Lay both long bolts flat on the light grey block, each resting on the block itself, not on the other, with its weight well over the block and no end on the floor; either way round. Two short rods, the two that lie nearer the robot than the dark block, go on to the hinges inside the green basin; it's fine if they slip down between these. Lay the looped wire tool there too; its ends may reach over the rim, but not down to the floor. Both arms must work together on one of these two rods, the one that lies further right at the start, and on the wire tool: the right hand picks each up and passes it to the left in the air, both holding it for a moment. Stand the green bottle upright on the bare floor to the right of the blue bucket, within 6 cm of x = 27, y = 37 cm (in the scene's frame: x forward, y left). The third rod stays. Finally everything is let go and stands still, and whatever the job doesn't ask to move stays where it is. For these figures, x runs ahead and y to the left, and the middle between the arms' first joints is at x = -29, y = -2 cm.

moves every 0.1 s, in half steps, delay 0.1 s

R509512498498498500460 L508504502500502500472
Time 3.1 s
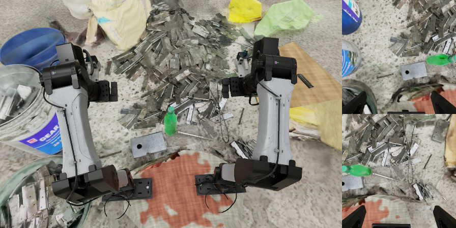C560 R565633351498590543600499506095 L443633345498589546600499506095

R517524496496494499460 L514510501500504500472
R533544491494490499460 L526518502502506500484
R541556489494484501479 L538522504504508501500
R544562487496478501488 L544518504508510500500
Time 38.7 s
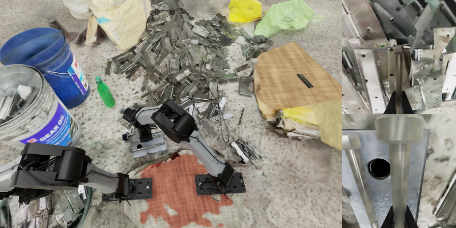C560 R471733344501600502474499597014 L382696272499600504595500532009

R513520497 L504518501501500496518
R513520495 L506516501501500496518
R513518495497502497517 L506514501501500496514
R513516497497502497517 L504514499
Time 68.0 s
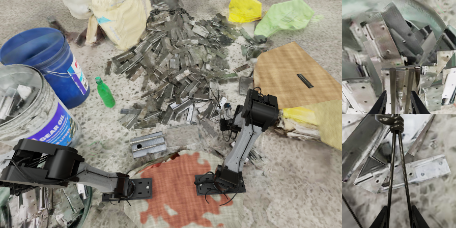C560 R583732372494585553599500511033 L376690281499600506594499535050

R472450488498484500490 L577476542495478497500
R462454486498480502490 L579482542494476499500
R458456485498476502490 L576482544494474499500
R452458483498472502490 L574482543494472501500
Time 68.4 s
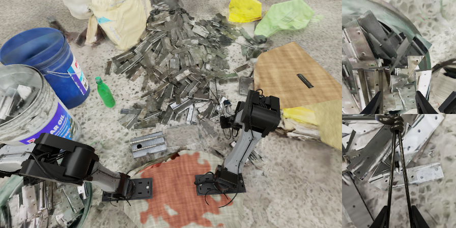C560 R580726372491585552598499519033 L389688289500600505591497542050

R449460482500470502490 L573484543494470501500
R444466484499468504490 L575486541494470501500
R442470483499468504490 L575486541496470501500
R438474482499468504490 L573486539496470501500
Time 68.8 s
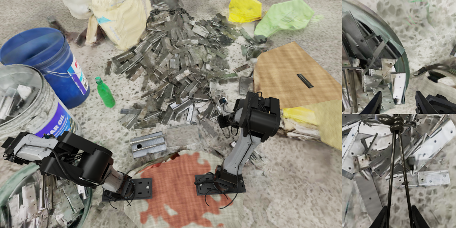C560 R574721370484586549595499533033 L401687297500600505586498550050

R438474482499470504490 L573486539496468501500
R438474484502470502490 L571486538494468501500
R438478482502470502490 L571486540494468501500
R437480480501470504490 L571486540494466501500
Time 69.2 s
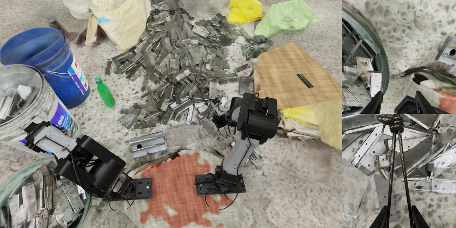C560 R565719369477586546589499546033 L412685306500600504582498558050

R437480480501470504490 L569486538494466501500
R437480480501470504490 L569484538494464501500
R437478480501470504490 L568484537494464501500
R439480480501470504490 L568482537493464503500
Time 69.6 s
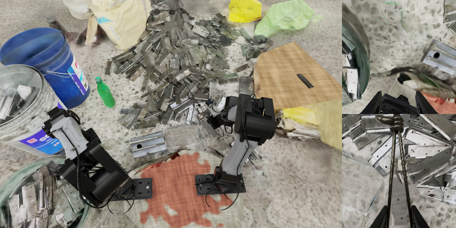C560 R557718368471586542581499558033 L425684315501600503576497565050

R439480480501470504490 L563480539495464503500
R439478480501470504490 L560476542497464505500
R438476482501470504490 L555472547498462508500
R440474485501470504490 L554474551498462508500
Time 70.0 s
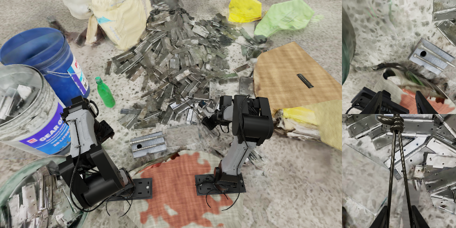C560 R549717365465586536572500570033 L437682322502600502569497573050

R439474487501470504490 L555478549497462505500
R441472489503470505490 L555482549497464505500
R441470491503470505490 L555484549497464505500
R441470489503470507490 L554486551496464507500
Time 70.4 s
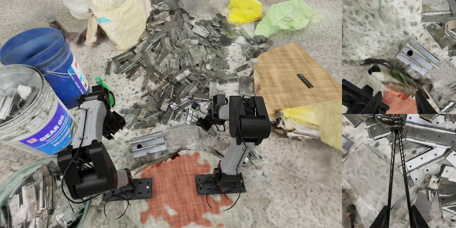C560 R541716363460587530561500579033 L448680331502600501560497580050

R441470491503472507490 L554490553496466507500
R439470487503472507490 L554492553498466508500
R438472484501470506490 L553494555498466508500
R440472485501470506490 L555496557501468506500
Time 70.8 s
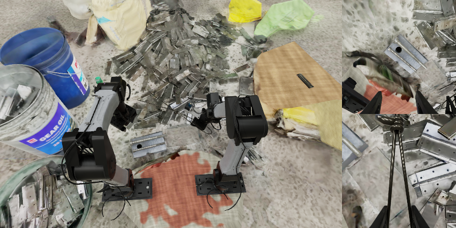C560 R532715362456586525549500587033 L459680339503600499550499586050

R441470487501470506490 L555496559501468506500
R446470486501472506490 L556498560503468507500
R449470482499470506490 L558498562503470507500
R455466480497470505490 L558500562503470507500
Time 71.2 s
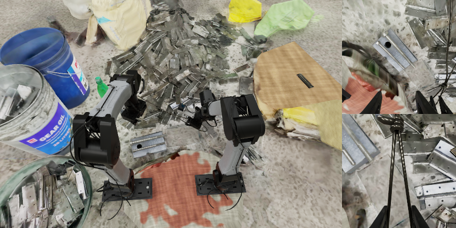C560 R525712361452586520536499593033 L469681348502600498540501592050

R461462481497470505490 L558502562503470507500
R470458479495470505490 L551508554501470506500
R476452478493470505490 L548514550501472504500
R482454478493474505490 L540526542501474504500
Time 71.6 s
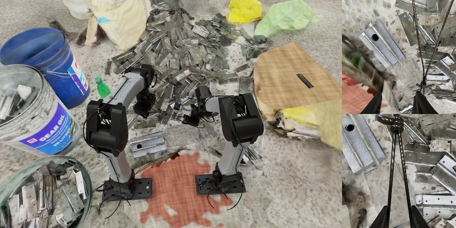C560 R521707362450586514523498597033 L479683357502600498529501596050

R487458475493476505490 L537532537503476505500
R490470471493484505490 L525524528503482505500
R490478473493488505490 L518524522503484505500
R491480477494494507490 L510524519505488505500
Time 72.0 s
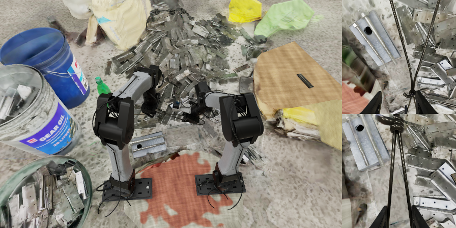C560 R520704361450586509515498599033 L483689360502600497521502598050

R489480483496496507490 L509528516505490503500
R488478487496496507490 L508530512503492505500
R488480487496496507490 L505528505501494506500
R490480490496496507490 L503526503499496506500
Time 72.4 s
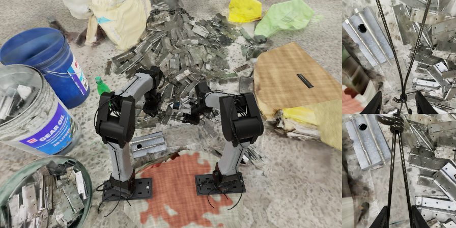C560 R520704360450586508514499599033 L484692363502600500517500599050

R490480490498498508490 L502526498499496506500
R490480492498498508490 L500526498499498506500
R490480490497498505490 L499528496499498506500
R490480490497498505490 L500526498
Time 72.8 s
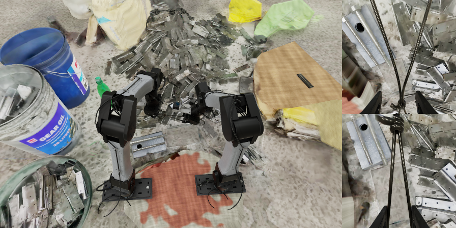C560 R520704360450586508514499599033 L484695363502600500516500599050

R490480490497498505490 L500520498
R490480490499498506490 L500514500
R490480490499498506490 L500510498
R490480490499498506490 L499508496499498506500
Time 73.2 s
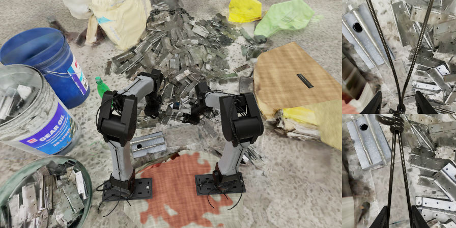C560 R520704360450586508514499599033 L484696363503600500516499599050

R490482490499498506490 L499508496497498505500
R490480490499498506490 L499508494497498505500
R490482492497498505490 L499508494497500505500
R492484490497498505490 L499508494497500505500
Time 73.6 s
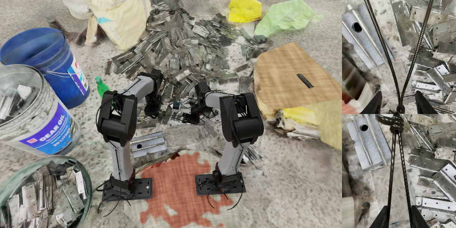C560 R520703360449586508514499599033 L484696363503600501516499599050

R492484492497498505490 L499508494497500505500
R492484492499498506490 L499508496497500505500
R491486494 L499508496496500507500
R491486494 L497506495499500506500
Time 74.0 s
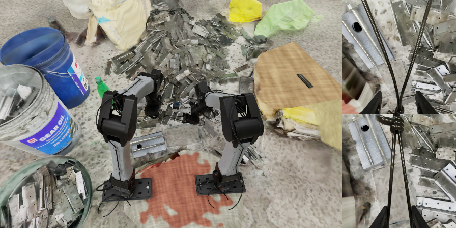C560 R520703360449586507514500599033 L484697363503600500516500599050

R493486494 L499504496499500506500
R493486494 L497502497499498506500
R493486494 L497502497499498506500
R493486494 L497502497499498506500
R493486494 L497502497499500506500
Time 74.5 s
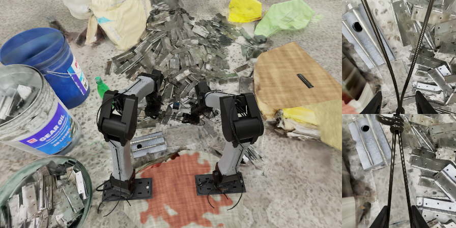C560 R520703360449586507513500599033 L485697363503600500516500599050

R493486494 L497502497499500506500
R495488497 L497502497
R497494497 L497502497
L497502497
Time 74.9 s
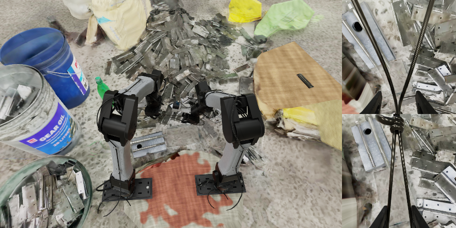C560 R519701359447585507513500599033 L485697363502600500516500599050

L497500497
L497500497
hold
hold
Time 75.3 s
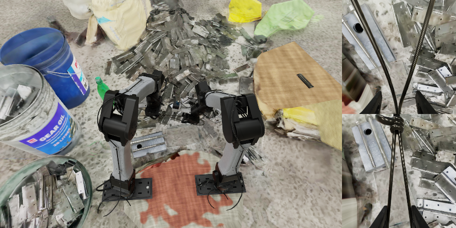C560 R519701359447585507513500599033 L484697363501600499516500599050

hold
hold
hold
hold
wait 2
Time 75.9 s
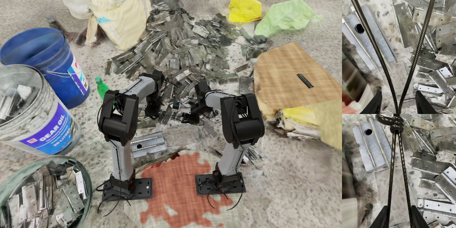C560 R519701359447585506513501599033 L484697362500600499516501599050

hold
L503500503
L506504501
L508506502
L510506502
L507506504502498500460
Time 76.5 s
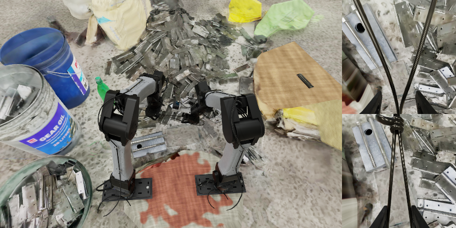C560 R519701359447585506513501599033 L485698362500600498516502599050

L505504505502498498460
L503502507502498498468
L501502504502500498488
L501502504502500498490
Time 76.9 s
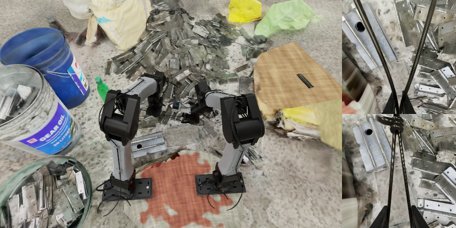C560 R519701359447585506513501599033 L486698362500600498516502599012

L501502506502500498490
L501502504502500498490
L501502506
L501502504
L501502504
L501502504
L501502506
L501502504
R500498502500500500530 L501502506
R500498500500500500530 L501502506
R502498502500500500526 L501502504
R505504497 L501500506
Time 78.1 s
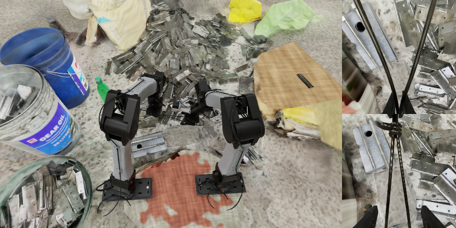C560 R518700360446584507512499599062 L485698362499600498516502599012

R514498493 L501500506
R520488492 L501500504
R535468491 L490494498504494499490
R545454490 L480490489504490499490
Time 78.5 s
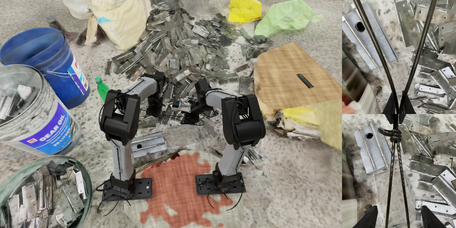C560 R519697360445583508512499599062 L485699362499600498515502599012

R554448485495502495500 L457478472504480499490
R556448478493500494500 L443460463507472497490
R554452471489498494500 L431442462511466496490
R552454468489496495500 L431438462511466498490
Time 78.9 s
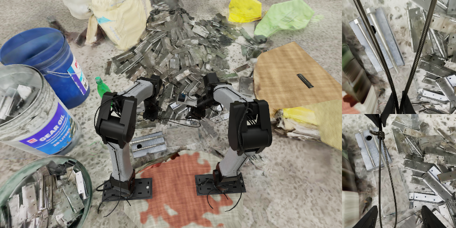C560 R526685361445583512514495599062 L478697355499600496505504600012

R552454468487496495500 L430446454507466497490
R552454467487496495500 L432454448502466498490
R542466468487496495500 L429458441500466498490
R532480468486496497500 L429460439500466498490
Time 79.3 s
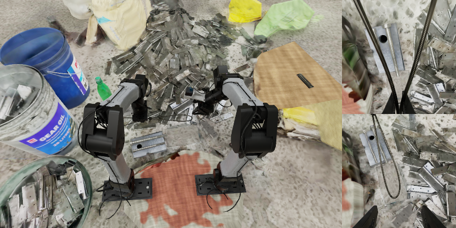C560 R533675361446583512514495599062 L467690349500600499487501599012

R523492468486496497500 L431462440502468498490
R518502473488498497500 L432466438502468498490
R515506479491498496500 L432468438500470498490
R510510482491498496500 L434472438500470500490
